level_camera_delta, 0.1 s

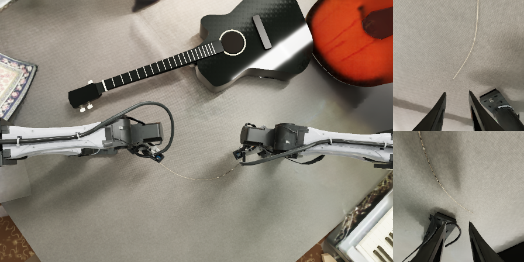R 264 747 15, 0 100 -4, -45 3 89, 37. L -173 747 30, 1 100 -3, -66 -1 -75, 37. Camera 825, 4 100 8, 100 -4 0

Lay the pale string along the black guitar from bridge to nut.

R500512496503490499499 L499513494503514503499
